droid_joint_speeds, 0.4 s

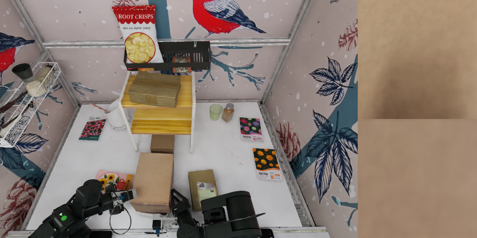R joints 93 109 12 80 67 -71, 142 -31 92, 90 42 -12, 13 0 99, 50. L joints -38 22 9 -21 15 39, 151 132 104, 48 -70 -53, -87 -28 -41, 0. Camera -128 -56 876, 65 0 -76, -1 -100 -1

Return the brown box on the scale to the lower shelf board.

[0.01, 0.02, 0.04, 0.00, 0.02, 0.01, 0.44, -0.08, 0.09, 0.01, 0.05, -0.02, 0.00, 1.00]
